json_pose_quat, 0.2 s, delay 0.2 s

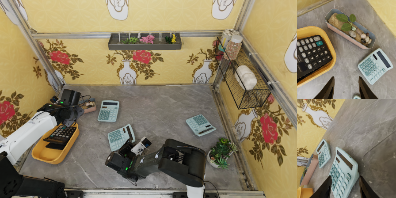R 240 -6 78, 91 5 -42, -31 -61 -73, 46. L 345 287 185, 55 29 -78, 72 -64 27, 41. Camera -149 -120 859, 67 3 -75, 2 -100 -3
{"right": {"position": [0.240, -0.006, 0.078], "rotation": [0.256, -0.762, 0.359, -0.474], "gripper": 0.046}, "left": {"position": [0.345, 0.287, 0.185], "rotation": [0.004, -0.843, -0.426, -0.329], "gripper": 0.041}}

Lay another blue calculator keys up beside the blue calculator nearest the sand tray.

{"right": {"position": [0.256, -0.008, 0.044], "rotation": [0.258, -0.766, 0.351, -0.472]}, "left": {"rotation": [0.005, -0.843, -0.426, -0.329]}}
